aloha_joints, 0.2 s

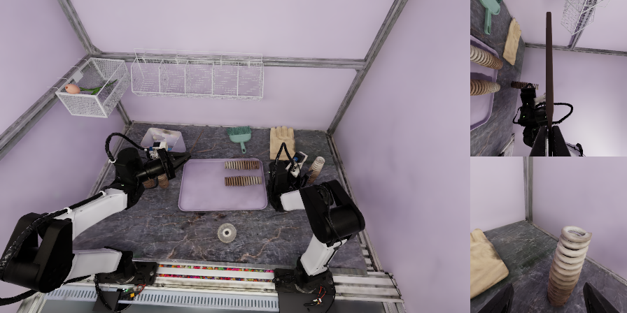R joints 19 100 34 46 64 12, 391 -332 131, 67 -72 -15, -72 -69 10, 69. L joints -10 74 33 36 46 -90, 338 122 243, 55 -83 -7, 11 -2 99, 5. Camera -107 -62 824, 62 1 -79, 4 -100 1
[-0.175, 1.297, 0.577, 0.631, 0.802, -1.577, 0.05, 0.333, 1.753, 0.600, 0.800, 1.117, 0.215, 0.75]

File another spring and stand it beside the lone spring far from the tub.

[-0.175, 1.297, 0.577, 0.631, 0.802, -1.577, 0.00, 0.419, 1.603, 0.755, 0.209, 0.978, 0.062, 0.76]
